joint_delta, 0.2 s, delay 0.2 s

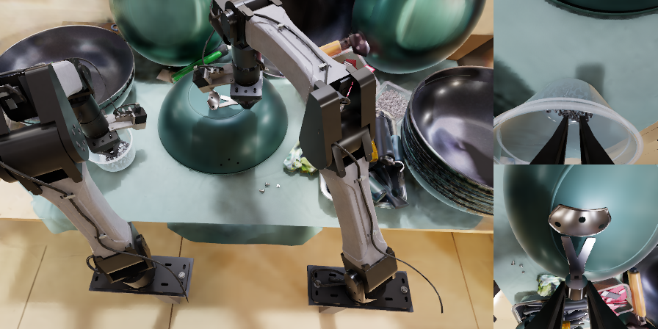R joints 35 129 130 -83 4 -57, 385 28 142, 13 1 -99, 99 3 13, 30. L joints 24 104 69 -55 1 79, 286 365 41, -2 0 -100, -81 -59 2, 17. Camera -123 -7 711, 50 4 -86, 6 -100 -1

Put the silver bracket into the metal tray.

R500484523489501500470 L500500500499500500501
